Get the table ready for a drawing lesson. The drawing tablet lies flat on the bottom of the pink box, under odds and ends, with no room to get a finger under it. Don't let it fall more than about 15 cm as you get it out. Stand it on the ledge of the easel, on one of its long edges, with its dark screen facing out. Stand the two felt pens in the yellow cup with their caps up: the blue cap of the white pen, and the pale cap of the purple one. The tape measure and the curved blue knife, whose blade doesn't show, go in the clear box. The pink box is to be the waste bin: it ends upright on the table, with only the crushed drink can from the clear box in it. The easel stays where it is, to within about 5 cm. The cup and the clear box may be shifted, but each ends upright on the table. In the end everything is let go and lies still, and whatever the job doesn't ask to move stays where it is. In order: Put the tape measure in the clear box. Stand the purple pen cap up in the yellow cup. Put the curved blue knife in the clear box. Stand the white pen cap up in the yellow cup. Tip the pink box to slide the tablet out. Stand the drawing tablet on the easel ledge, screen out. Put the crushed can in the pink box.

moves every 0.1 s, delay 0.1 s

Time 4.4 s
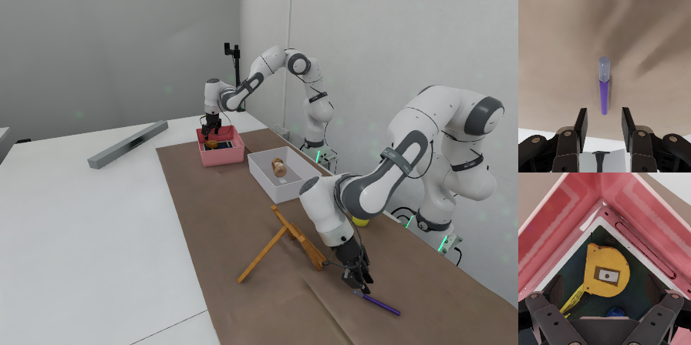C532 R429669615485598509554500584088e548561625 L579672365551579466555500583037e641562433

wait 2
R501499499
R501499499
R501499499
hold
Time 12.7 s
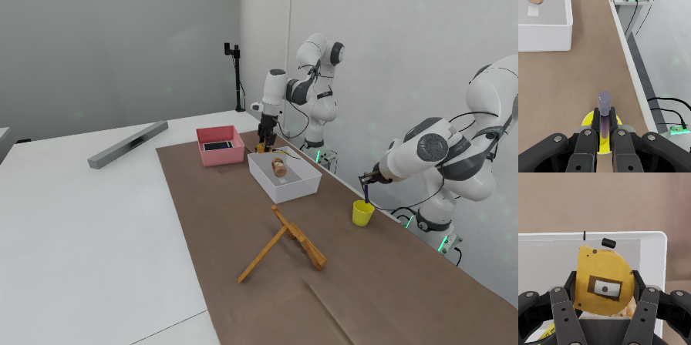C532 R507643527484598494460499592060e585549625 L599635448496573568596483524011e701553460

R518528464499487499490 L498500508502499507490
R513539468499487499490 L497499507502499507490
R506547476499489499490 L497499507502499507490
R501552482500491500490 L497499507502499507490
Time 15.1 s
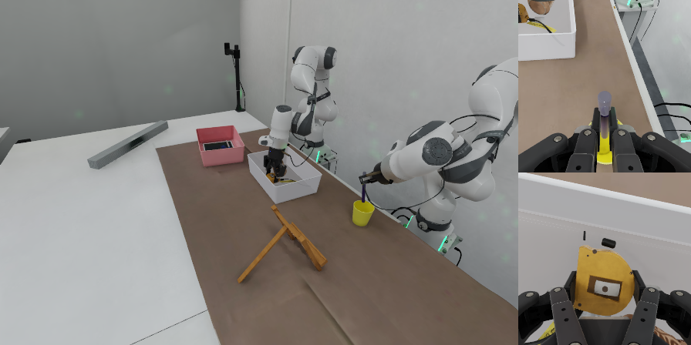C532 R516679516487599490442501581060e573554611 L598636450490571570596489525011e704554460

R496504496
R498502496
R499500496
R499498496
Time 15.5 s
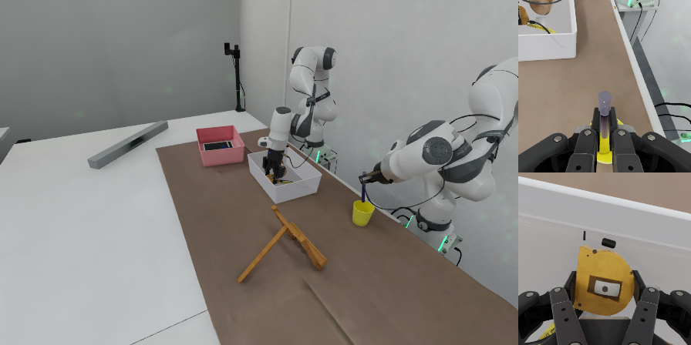C532 R515681516486598489442500581060e572555610 L598636450490571570596489525011e704554460

R499498497
hold
hold
hold
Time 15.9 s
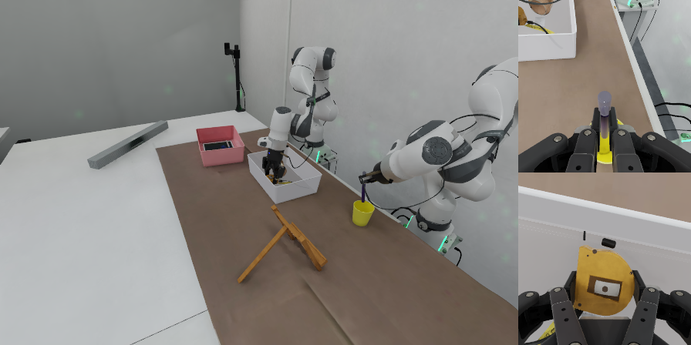C532 R515680515486598489442501581060e571555610 L598636450490571570596489525011e704554460

R501500502
hold
hold
hold
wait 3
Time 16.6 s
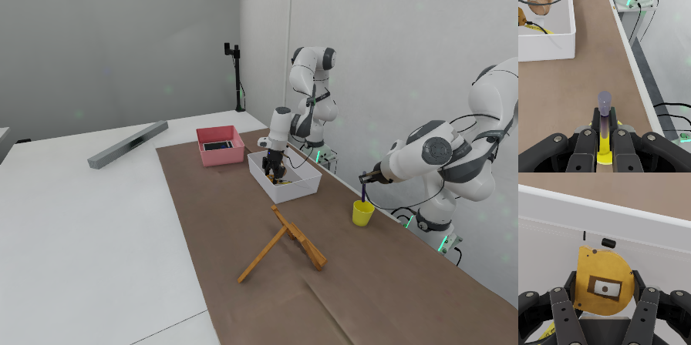C532 R515680515486598489442500581060e571555610 L598636451490571570596489524011e704554460

hold
R500499500500500500520 L501509499
R500499500500500500520 L501517499
R500497500500500500520 L501525499
R501496500500500500513 L500531499
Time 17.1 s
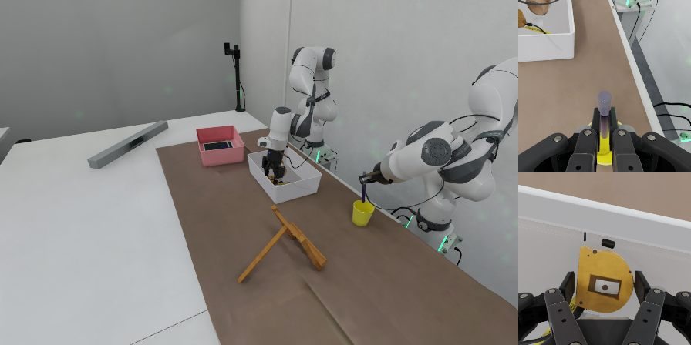C532 R515680515486598489442500581073e571555610 L598637451491571570597489524011e704554460

R501482501501498500500 L499530498
R502468502501497499500 L498526498
R502455503502496499500 L497522499
R504458504501496499500 L496517499
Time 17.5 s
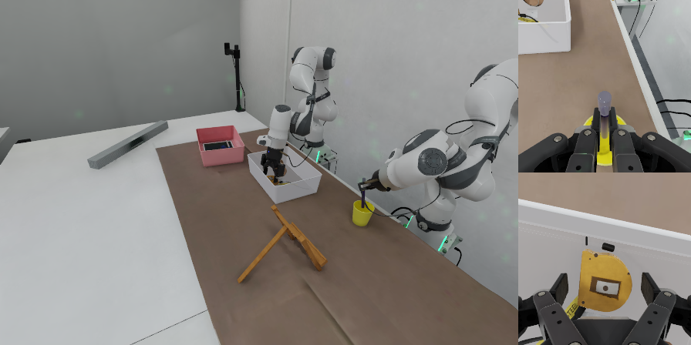C532 R513676514485599491442499581080e572554611 L599644451492571570597488523011e702553459

R505456507501494498500 L496516499
R506456509501492497500 L496516500
R504454510501491496500 L496517500
R503463509501492496500 L496515500
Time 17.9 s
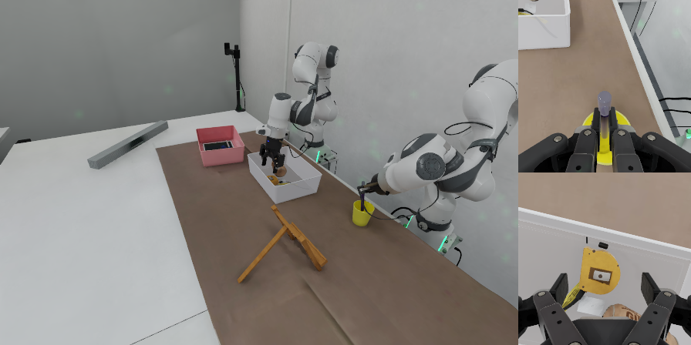C532 R512663515485599493439497579080e576552615 L599647450492571570597488523011e700552458

R496466515501490496500 L496515501
R490468521502488495500 L496516501
R488471524503487494500 L496516501
R483474529504486494500 L497517501
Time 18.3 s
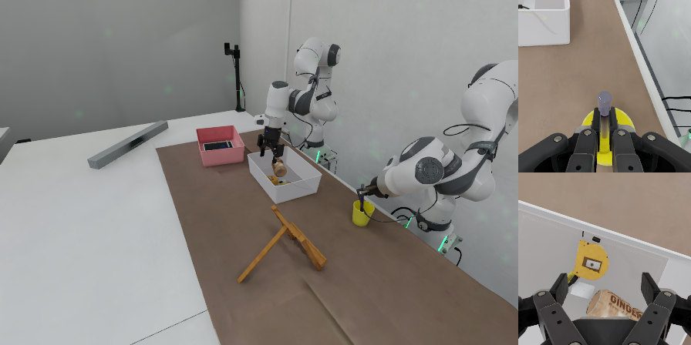C532 R510652519488599495432495573080e579551618 L599650450492571570597488523011e699552458

R481479531504484494500 L496517501
R479487534504483493500 L496517501
R478492535504482493500 L496516501
R477498536504482493500 L496514501
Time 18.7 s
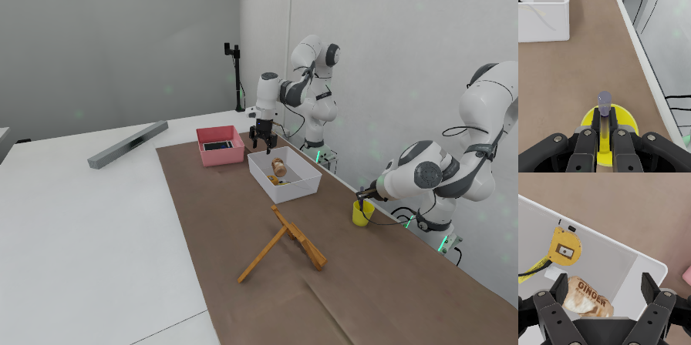C532 R502646528492600501423493563080e578551620 L599653450492571570597488523011e698552457

R477503535503482493500 L496513501
R476506534503482493500 L496512502
R475509534504482493500 L496511502
R474510533504483493500 L496510502
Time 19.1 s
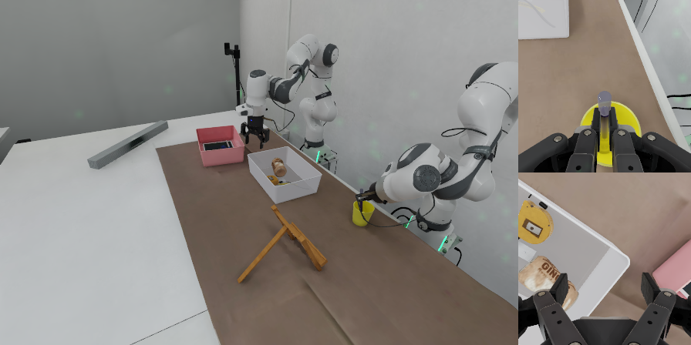C532 R494646540495600506413493549080e576551621 L599655450492571570597488523011e696551457

R472512532505483493500 L496509502
R470512532505482494500 L496508502
R468513532506482494500 L496507502
R468513532506482494500 L497507502
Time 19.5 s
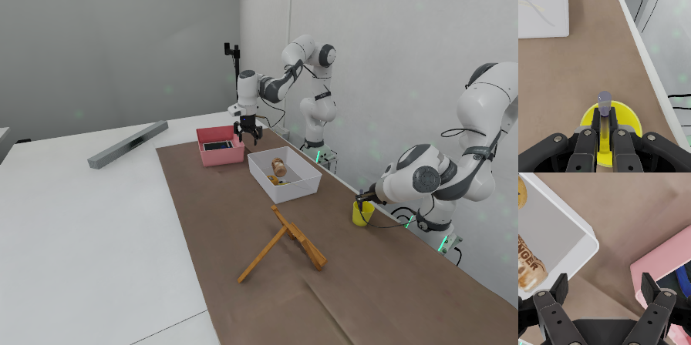C532 R486648551499599511407495536080e573551621 L599656450492571570596488523011e696551457

R468513532506482494500 L498506502
R468512533505481494500 L499504501
R468512533505481494500
R468512534505482494500
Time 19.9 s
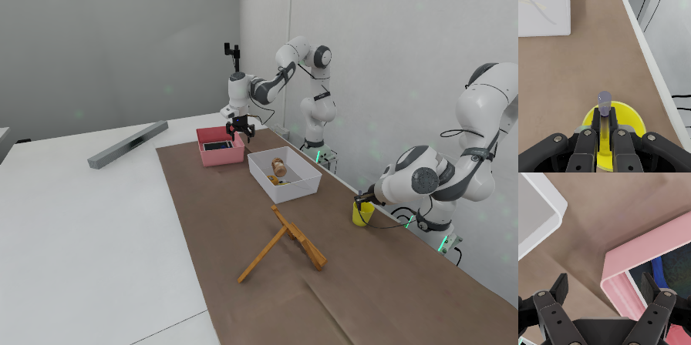C532 R477650562501598518402497520080e569553620 L598657451491571570596489524011e696551456

R468512534506482494500
R468512533506482494500
R468512533506481494500
R468513533505481494500
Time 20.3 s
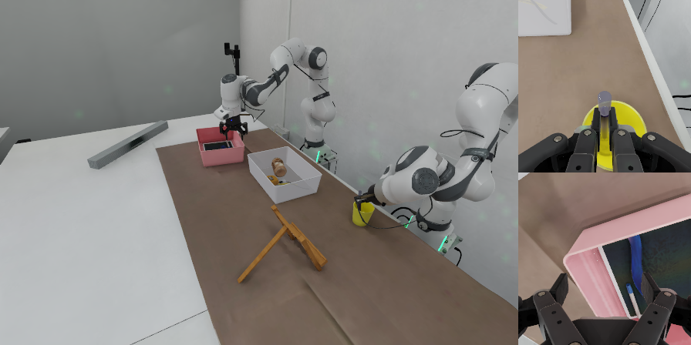C532 R467652573501597525400500505080e564554619 L598657451490571570596489525011e696551456

R468513534505482493500
R468514534505482493500
R469515534505482493500
R478513522504486495500
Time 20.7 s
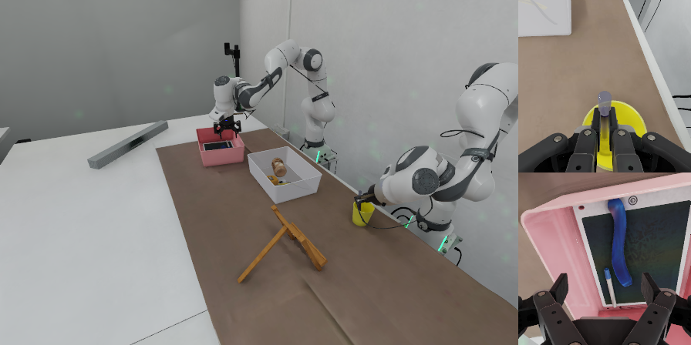C532 R458654584501595531401504489080e559556619 L598657451490571570596489525011e696551456

R483519517503489495500
R486523512502490496500
R487525512501490496500
R489521508500492497500
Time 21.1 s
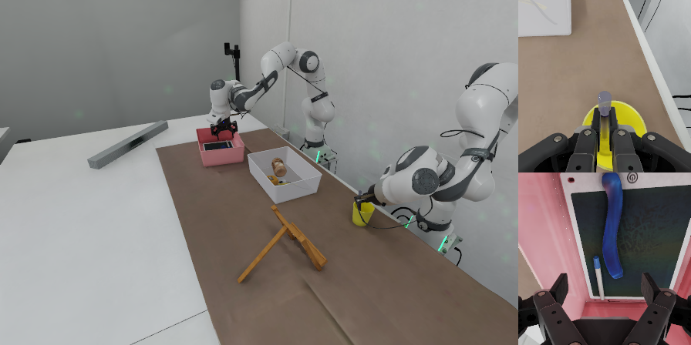C532 R454658590501593536402509481080e555558618 L598657451490571570596489525011e696551456

R491521505499493498500
R494520502499494498500
R496520501498495499500
R497520501498495499500
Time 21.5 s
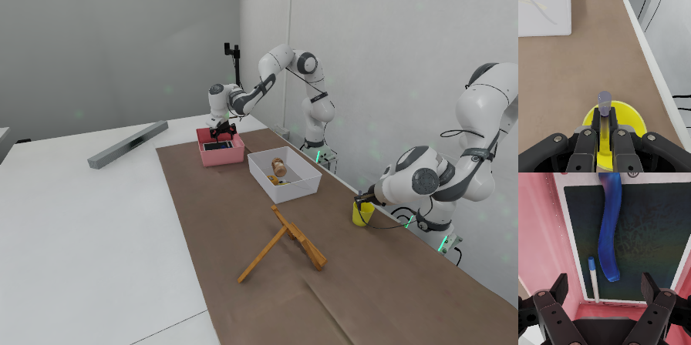C532 R452662592501593537403510479080e553560617 L598657451490571570596489525011e696551456

R498520502498495499500
R499519503498495499500
R500519503498495499500
R501519503498496499500
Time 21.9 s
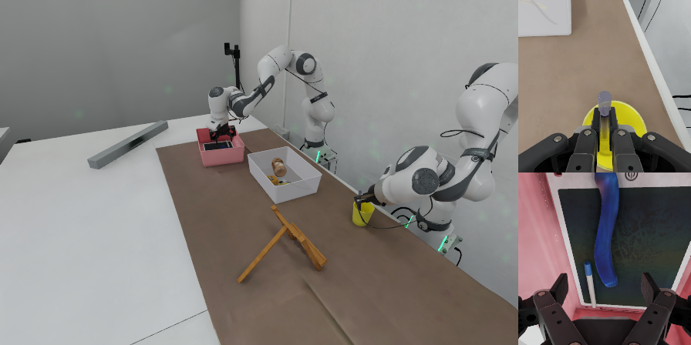C532 R451666592501593537403510478080e552560617 L598657451490571570596489525011e696551456

R501516503498496499500
R501513503498496499500
R501511503498496499500
R501510503498496499500
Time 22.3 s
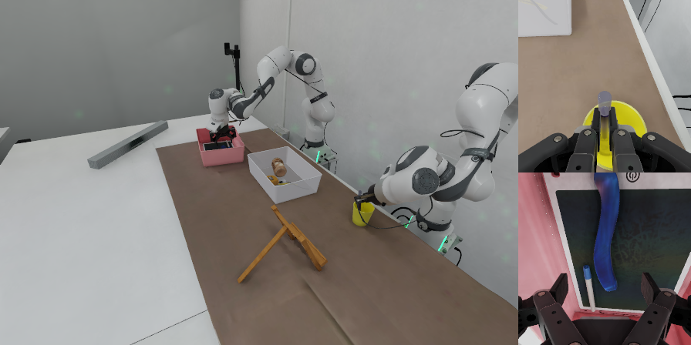C532 R452667592501593537403510477080e551561617 L598657450490571570596489525011e696551456

R501510502498496499500
R501510502498496499500
R501508502499497499500
R501505501
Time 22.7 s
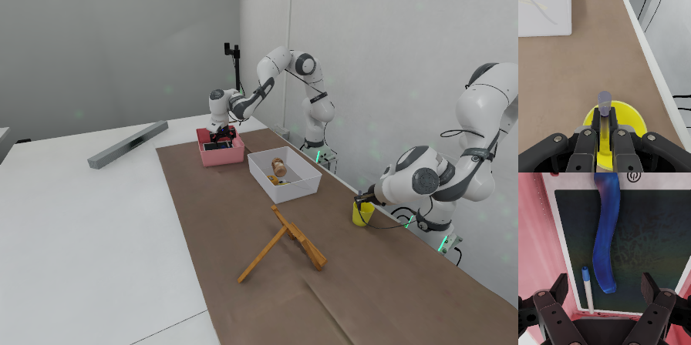C532 R451669592501593536404510476080e551561617 L598657450490571570596489525011e696551456

R501502500
hold
R501499498
hold
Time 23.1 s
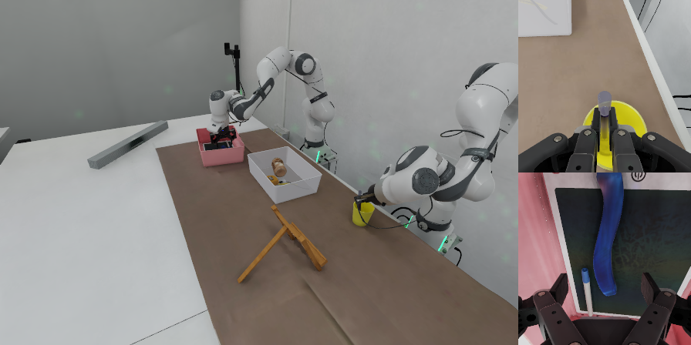C532 R452670593501593536404511474080e551561617 L598657450490571570596489525011e696551456

hold
hold
hold
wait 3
R501506500500500500473
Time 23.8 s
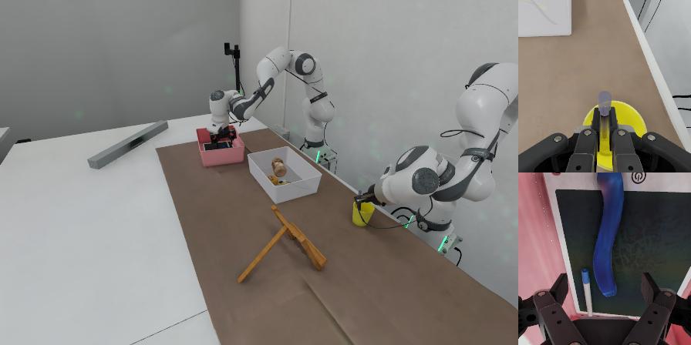C532 R452670592501593536404511474080e551561617 L598657451490571570596489524011e696551456

R501513500500500500473
R502517500500500500474
R502520500500500500491
R501519500
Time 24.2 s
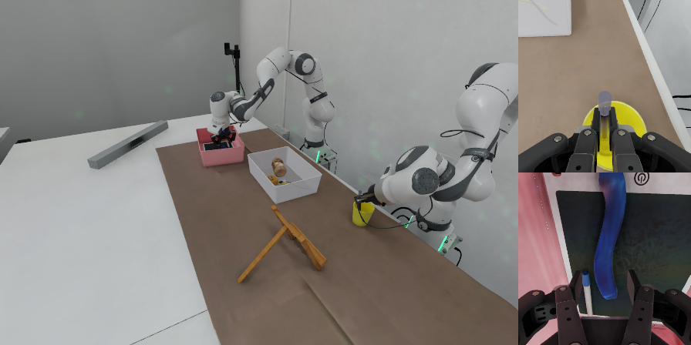C532 R452672593501593536404511473053e551561617 L598657451490571570596489524011e696551456

R500517500
R499515500
R499514500
R499514500
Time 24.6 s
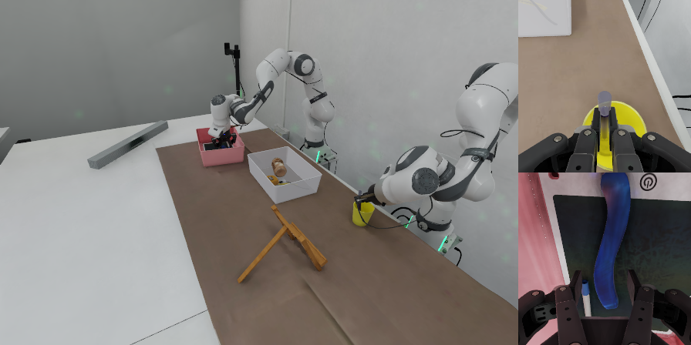C532 R453676593501593536405512472053e550562617 L598657451490571570596489524011e696551456

R500512500
R500510499
R499507499
R499506499
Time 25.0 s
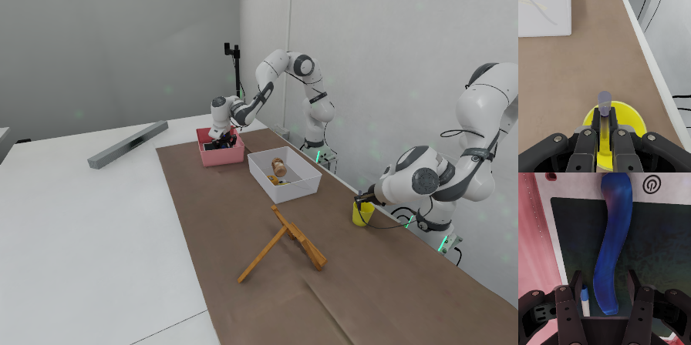C532 R453678593501593536405512472053e549562617 L598657451490571570596489524011e696551456

R499505499
R499505499
R499505499
R499504499
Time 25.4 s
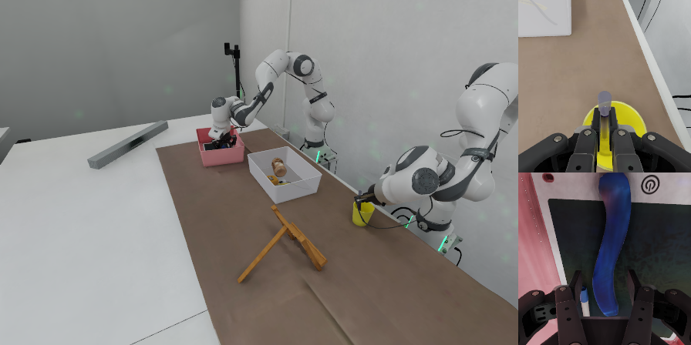C532 R453679593501593536404511473053e549562616 L598657451490571570596489524011e696551456

R499502500
hold
hold
hold
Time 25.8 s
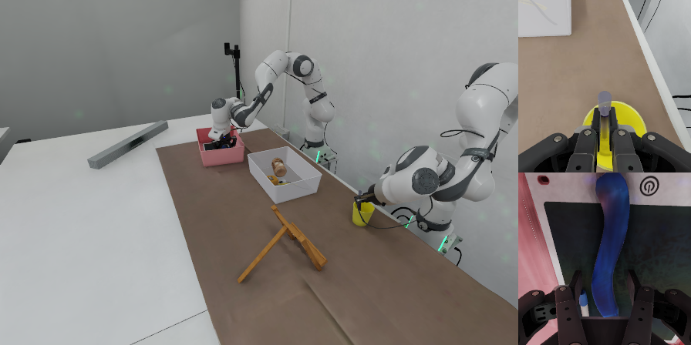C532 R453680593501593536404511474053e548563616 L598657451490571570596489524011e696551456

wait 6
R500498500500500500460 L500500500500500499524
R500498500500500500460 L500499499500500499524
R500498500500500500460 L500498498500500499524
R500499500500500500466 L500497497499500499513
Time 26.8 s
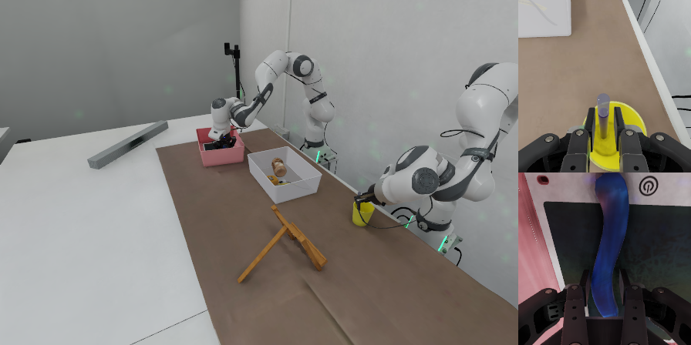C532 R453680593501593536404511474030e548563616 L598657451491571570596489524028e696551456

R500499500500500500476 L496486489496494499500
R501499500500500500476 L492476481492488498500
R501499500500500500476 L492473479491487498500
R498475499500501500490 L490465474488484498500
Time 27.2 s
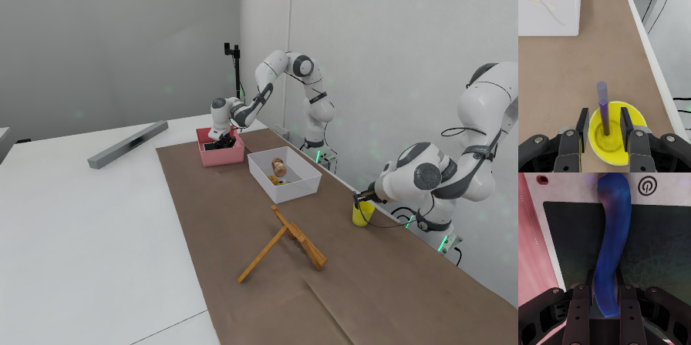C532 R453680593501593536404511474025e549563616 L596653448488572568595488530034e698552457

R496451499 L489461471486481498500
R495429499500502499490 L486458468484479498500
R497417498 L485456466483477498500
R506417490499502498490 L485457465483477497500
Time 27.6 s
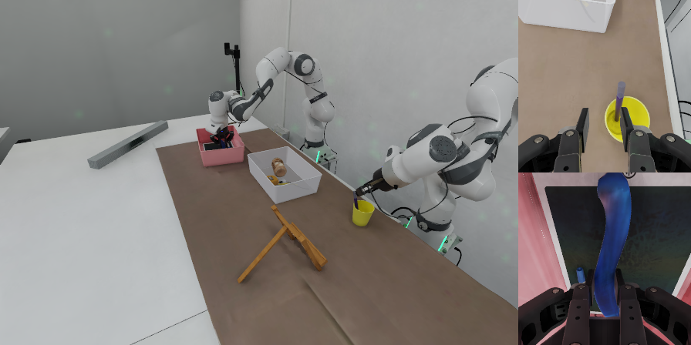C532 R449667593499593537403509476025e551561617 L592640440478580556587490548034e705554463

R514423482498503497490 L484458465483477497500
R526447473497503496490 L484461466484479497500
R534468468497503496490 L484464467485480497500
R529488474498503496490 L488477475489485497500
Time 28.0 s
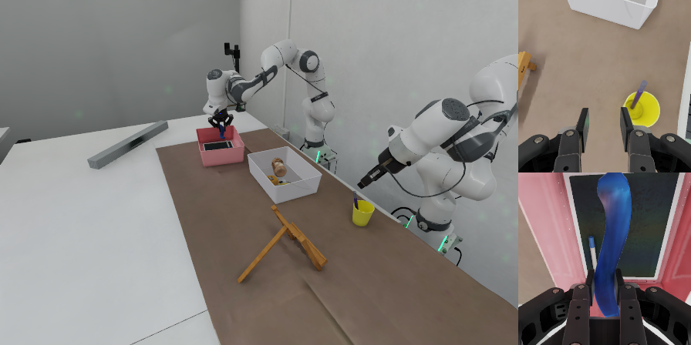C532 R452643588500593537402508479025e556558618 L587624430469588535572497569034e709557470

R533499474498504496490 L489478476490486498500
R536503472498505497490 L488478475489485497500
R542504469498506497490 L487475473488484497500
R547503468498506497490 L486472473488484497500
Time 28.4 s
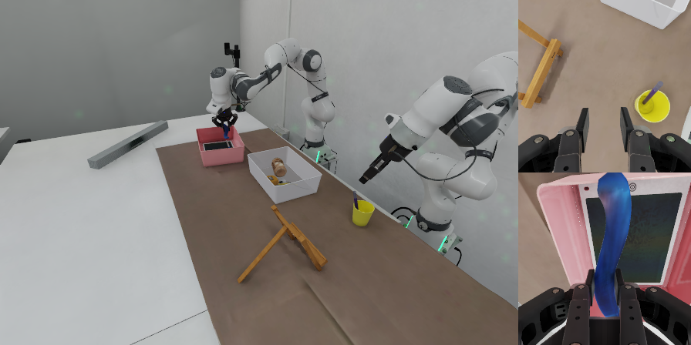C532 R458642582501593537402508482025e559557617 L584617425467591525563501578034e708557473

R551503468498506497490 L486473475489485498500
R552502470498506497490 L487475475489486498500
R552501471498506497490 L487479476490488498500
R552501472498506497490 L487482477491488497500
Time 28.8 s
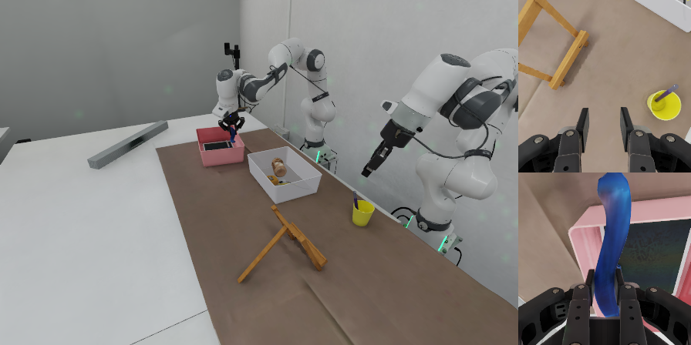C532 R469642571503593537401509488025e561556616 L582607419466593511550509586034e706557476

R551502472498506497490 L487485479492490497500
R551502472498506497490 L486487480493491497500
R551503473498506497490 L486491482494492497500
R551503473499506497490 L487493482495493497500
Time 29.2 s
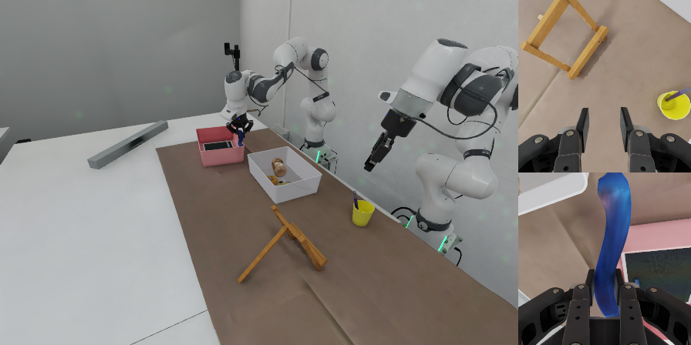C532 R480643562505593536401508493025e564555615 L580600415466594500541515590034e704557478

R551502473499506497490 L488496484496494497500
R551502473499506497490 L489497486496495497500
R550502473498507497490 L490499488497496497500
R550502473498507497490 L491501490498497498500
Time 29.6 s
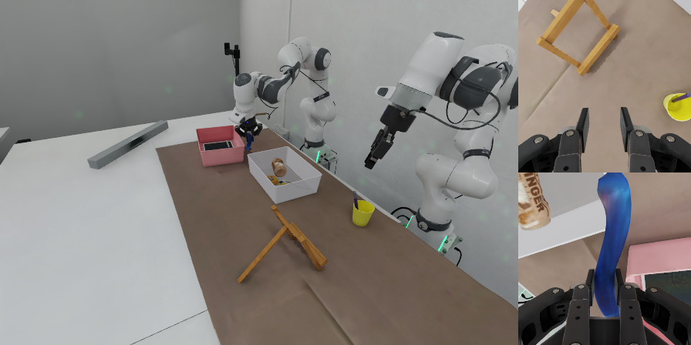C532 R491643552507593536400508498025e567555613 L579597413467594495536518592034e702557478

R550501474499506497490 L492503492498498498500
R550501474499506497490 L493505492
R550501474499506497490 L493506493
R549501473499506497490 L493506493
